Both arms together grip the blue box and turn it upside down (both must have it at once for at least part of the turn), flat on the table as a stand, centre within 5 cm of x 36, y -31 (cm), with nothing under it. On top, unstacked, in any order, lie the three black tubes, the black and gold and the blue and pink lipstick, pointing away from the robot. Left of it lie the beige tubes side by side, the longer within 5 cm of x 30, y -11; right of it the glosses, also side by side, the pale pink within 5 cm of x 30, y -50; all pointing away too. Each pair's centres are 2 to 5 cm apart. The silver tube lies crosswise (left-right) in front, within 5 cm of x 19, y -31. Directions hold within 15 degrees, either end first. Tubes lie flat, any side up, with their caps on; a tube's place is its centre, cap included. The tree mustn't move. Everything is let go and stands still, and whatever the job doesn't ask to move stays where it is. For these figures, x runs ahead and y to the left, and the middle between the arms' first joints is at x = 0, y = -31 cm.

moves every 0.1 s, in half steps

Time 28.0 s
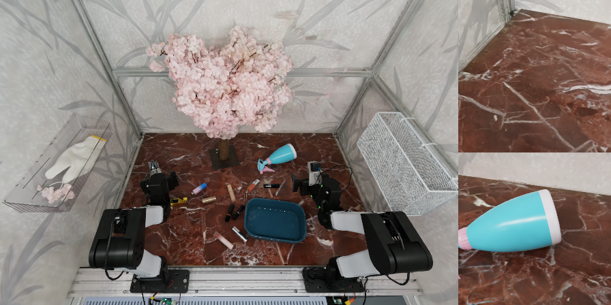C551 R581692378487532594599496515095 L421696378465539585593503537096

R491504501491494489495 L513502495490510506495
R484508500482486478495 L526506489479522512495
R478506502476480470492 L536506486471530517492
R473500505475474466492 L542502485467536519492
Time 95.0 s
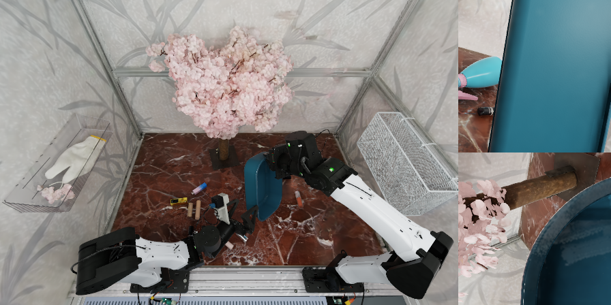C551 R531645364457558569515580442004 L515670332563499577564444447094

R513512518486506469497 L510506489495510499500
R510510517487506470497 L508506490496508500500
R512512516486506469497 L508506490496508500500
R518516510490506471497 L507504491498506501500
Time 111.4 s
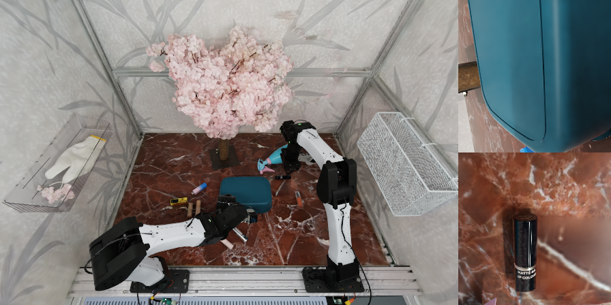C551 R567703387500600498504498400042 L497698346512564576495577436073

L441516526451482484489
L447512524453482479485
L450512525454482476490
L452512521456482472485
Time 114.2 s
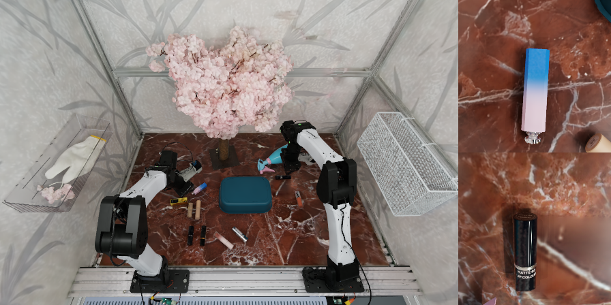C551 R566703387500600498504498400042 L456705368531590532567504426040

L507498500495502491500
L507500500496502493500
L504500500497502495500
hold
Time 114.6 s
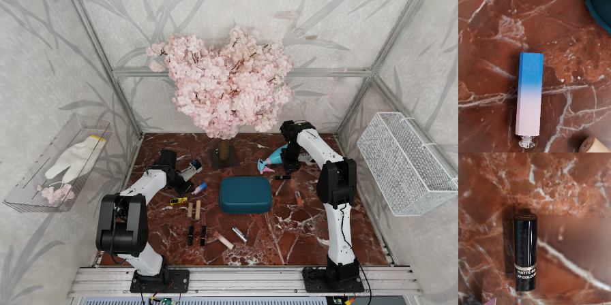C551 R566703387500600498504498400042 L457705368534589530567499426040

hold
hold
hold
hold
R496524500 L509522511
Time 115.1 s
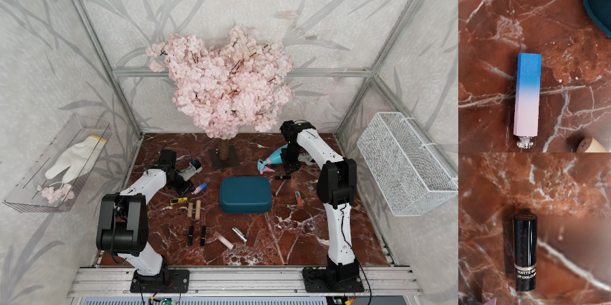C551 R566703387500600498504498400042 L458705368535589530567498426040

R491548501 L517542520
R488570500 L523560528
R490582499 L525564531
R489574502 L526554529507500500500
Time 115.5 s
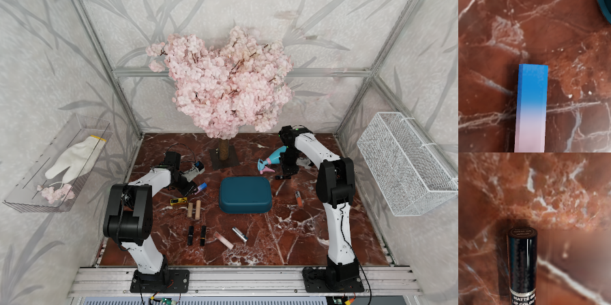C551 R566711387500600497504497400042 L459712371535589528566497425040

R489562504 L520548523505498501500
R491546505 L515538517505498501500
R493538504 L513532513
R495534499 L511528510
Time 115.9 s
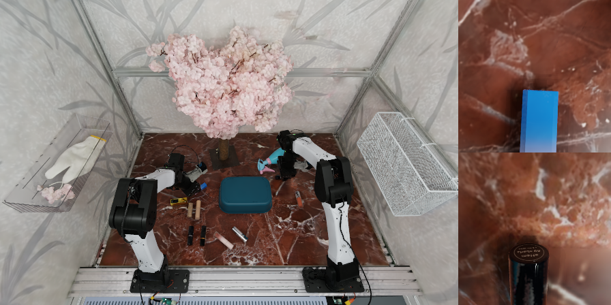C551 R566718388500600498504498400042 L462718374536588529566497425040

R495534496 L510528506
R496528493 L507524500
R498520492 L503518498
R497514490497500499495 L502514496500498504495
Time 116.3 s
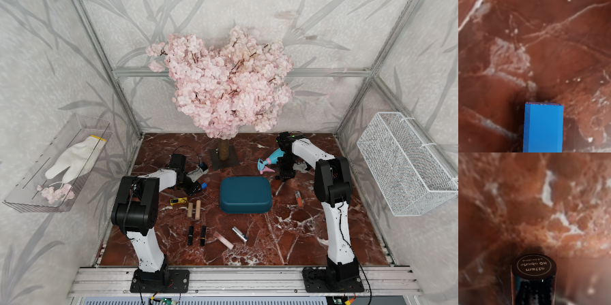C551 R565721389500600499504499400042 L463720376537588530566498425040

R497512490497500499495 L501514495500498504495
R498512489496500498492 L500514493500498504492
R498512489496500498492 L500514493500498504492
R498510489497500499492 L500512493499498505492
